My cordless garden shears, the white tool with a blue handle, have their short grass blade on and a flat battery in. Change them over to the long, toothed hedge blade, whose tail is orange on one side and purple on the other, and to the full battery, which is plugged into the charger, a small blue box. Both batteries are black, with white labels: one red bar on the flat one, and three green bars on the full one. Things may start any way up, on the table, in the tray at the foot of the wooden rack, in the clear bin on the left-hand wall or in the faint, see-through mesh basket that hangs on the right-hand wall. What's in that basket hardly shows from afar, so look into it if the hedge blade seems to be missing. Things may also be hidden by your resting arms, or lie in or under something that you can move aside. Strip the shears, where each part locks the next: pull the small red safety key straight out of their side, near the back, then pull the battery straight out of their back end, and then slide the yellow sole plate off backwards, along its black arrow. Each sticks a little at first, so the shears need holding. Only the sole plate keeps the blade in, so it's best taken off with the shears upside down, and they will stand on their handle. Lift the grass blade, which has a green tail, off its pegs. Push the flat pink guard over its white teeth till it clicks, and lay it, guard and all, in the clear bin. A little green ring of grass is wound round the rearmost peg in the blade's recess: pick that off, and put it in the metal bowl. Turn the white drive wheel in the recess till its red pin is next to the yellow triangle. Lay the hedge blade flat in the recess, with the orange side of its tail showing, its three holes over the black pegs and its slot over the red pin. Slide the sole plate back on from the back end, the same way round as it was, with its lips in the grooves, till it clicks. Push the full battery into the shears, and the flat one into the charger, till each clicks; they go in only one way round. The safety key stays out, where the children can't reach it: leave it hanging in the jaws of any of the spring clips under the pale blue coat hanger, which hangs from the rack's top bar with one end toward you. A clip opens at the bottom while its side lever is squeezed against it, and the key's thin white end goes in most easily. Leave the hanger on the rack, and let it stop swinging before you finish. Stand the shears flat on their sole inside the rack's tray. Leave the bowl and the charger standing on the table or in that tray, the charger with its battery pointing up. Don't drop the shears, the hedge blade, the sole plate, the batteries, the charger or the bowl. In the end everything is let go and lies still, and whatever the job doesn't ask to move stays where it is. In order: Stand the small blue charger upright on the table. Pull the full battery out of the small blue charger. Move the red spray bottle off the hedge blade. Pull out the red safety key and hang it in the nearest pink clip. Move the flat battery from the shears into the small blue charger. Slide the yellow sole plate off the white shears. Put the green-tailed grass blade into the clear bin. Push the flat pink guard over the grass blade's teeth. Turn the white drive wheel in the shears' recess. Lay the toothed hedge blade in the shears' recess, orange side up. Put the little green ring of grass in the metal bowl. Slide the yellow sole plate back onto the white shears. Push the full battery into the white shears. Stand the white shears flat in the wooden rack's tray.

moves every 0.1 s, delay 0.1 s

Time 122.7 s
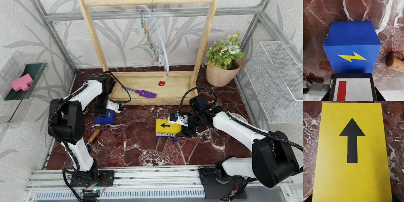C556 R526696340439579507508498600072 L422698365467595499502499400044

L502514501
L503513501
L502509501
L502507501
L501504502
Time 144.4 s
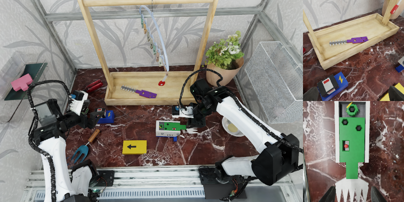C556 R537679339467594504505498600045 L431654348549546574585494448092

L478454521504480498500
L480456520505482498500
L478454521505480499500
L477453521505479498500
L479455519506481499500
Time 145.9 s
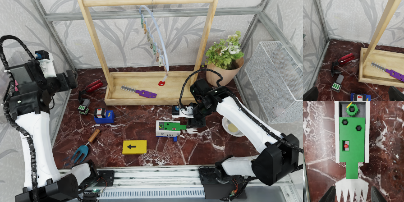C556 R537679339467594504505498600045 L406622366494549587599490513092

L459479495496480498500
L464481495497483499500
L464487492495484499500
L463494488493485498500
L462493488493486498500
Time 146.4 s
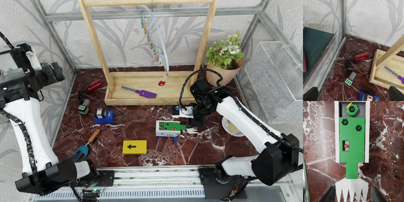C556 R537679339467594504505498600045 L392618365478558578594491534092

L461496487492487499500
L463499485491489499500
L464500485491490500500
L475498489494493501500
L480497491495495501500
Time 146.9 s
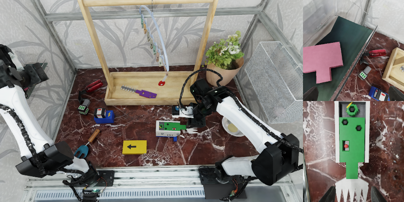C556 R537679339467594504505498600045 L376621360468570564586493551092

L482495492496496502500
L479493493498495502500
L482494495498496502500
L485494496499496502500
L487492497500497503500
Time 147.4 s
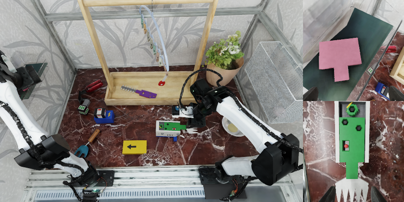C556 R537679339467594504505498600045 L370623357466576556583496556092

L487492497500497503500
L487491498500497503500
L486491499500497503500
L488492499501497503500
L491492499502498503500
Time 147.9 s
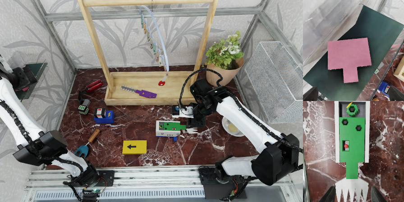C556 R537679339467594504505498600045 L366624355465578552581498558092

L493491500502499503500
L494490502503499503500
L495489503503499504500
L495489503504499504500
L495489503504499504500
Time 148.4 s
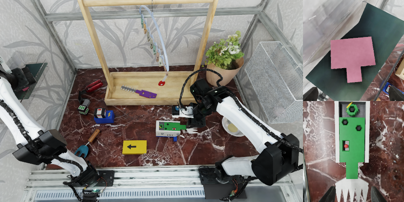C556 R537679339467594504505498600045 L365624354465579550581499559092

L495490503504499503500
L496490503503499503500
L496493502503499502500
L497498502
L499502501
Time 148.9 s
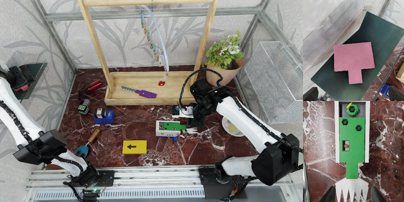C556 R537679339467594504505498600045 L364621355462576553581499559092

L500503501
L501503500
L501502500
L501502500
L501502500
hold
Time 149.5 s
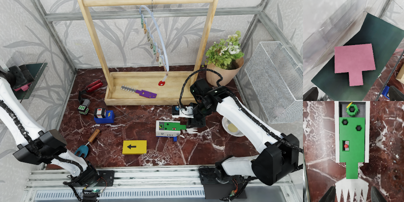C556 R537679339467594504505498600045 L364621355462576553581499559092

hold
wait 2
R497511500500501501500 L501500499499500500495
R493522499 L501500499499500500495
R490530499500502501500 L501500499499500500490
R489531500501503501500 L501500500500501500490
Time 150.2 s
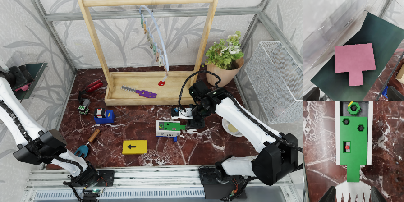C556 R536682338467594502505499600045 L364621355462576552580499560086

R489524506503504502500 L501500500500501500490
R491520508503503502500 L501500500500501500490
R494512509503503501500 L499507503498500498490
R497508507503502501500 L498513506497500496490
R499505505502502500500 L498517508496500495490
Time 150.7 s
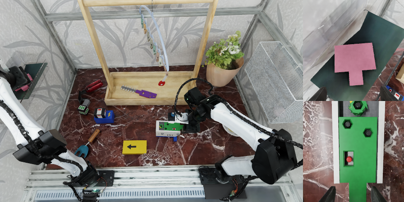C556 R532690338466594503506499600045 L364622355462577552580499560067

R501505503 L498517508496500495490
R501504502 L499513506497500496490
R501505502 L500512505498500497490
R501504502 L501511504498500497490
R501503501 L500512504497500497490
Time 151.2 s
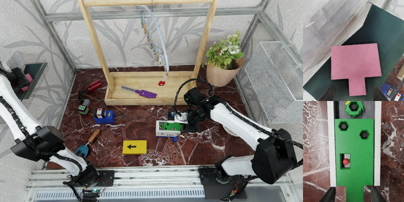C556 R532690338465594504507498600045 L362627357466581548580498560048

L499510505498500497490
L499511505497500497493
L500508504498500497500
L501505502
L502503501
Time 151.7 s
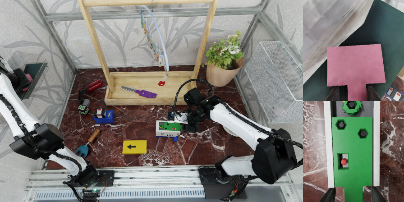C556 R532691339466594505508498600045 L361630358468583546580498560036

L502502501
L502502501
L502502500
L502502500
L502502500
L502502500
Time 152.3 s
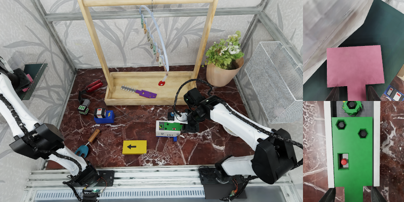C556 R532691339466594505508498600045 L361630359468583546579497561036

L502502500
L502502500
L502502500
L502502500
R500500500500500500460 L502502500499501499464
R500500500500500500460 L502502500499501500464
R500500500500500500477 L499500500500500500477
R500500500500500500480 L499500500500500500477
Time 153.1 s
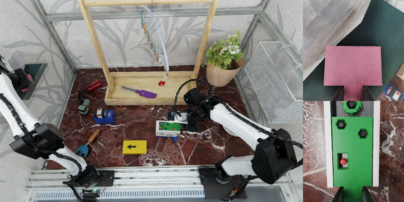C556 R532691339466594505508498600022 L362631359469583545580497560023

R500500500500500500480 L499501500500500500477
R500500500500500500480
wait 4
R501495500 L500489497503500502490
R500490499 L501478493506499504490
R499478500498502502490 L512464494513499505490
R498465502497503503490 L522450495520499506490
R492464503493507506490 L531442498527499505490
R487470501488510510490 L535440503530498503490
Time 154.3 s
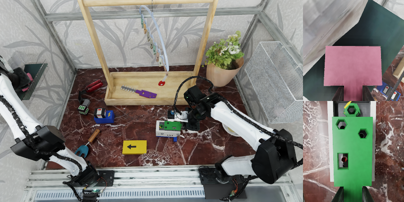C556 R532686339466594504509499600022 L365626357468580550579494561023

R489483498486510509490 L528450508526499501490
R487485498484511510490 L529456512526499499490
R484483499485512512490 L528459513527498497490
R484481501488511512490 L524462510524498498490
R483481502487512513490 L530457506527498499490
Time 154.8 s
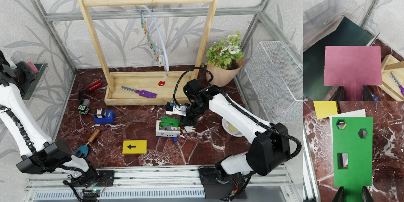C556 R528682339459591494520516597022 L378616359470568567578477558024

R482480502486512513490 L533456504530497498490
R483481503487511512490 L531462502527497498490
R483481503487511513490 L531461500528495498490
R483480502487512513490 L531461499528494498490
R483480503487512513490 L531467498527494497490
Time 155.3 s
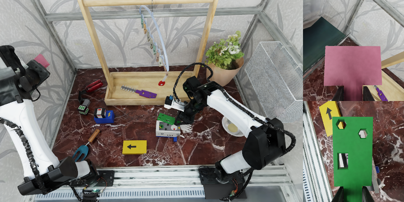C556 R524679340449585486531533589022 L394611360475553581576459550023

R483479504487511513490 L531468494527493496490
R483479504488511513490 L529469491528492495490
R483479505488511513490 L531471490528492493490
R486480504491509511490 L516470491524491494490
R485480506491509512490 L513471490523490493490
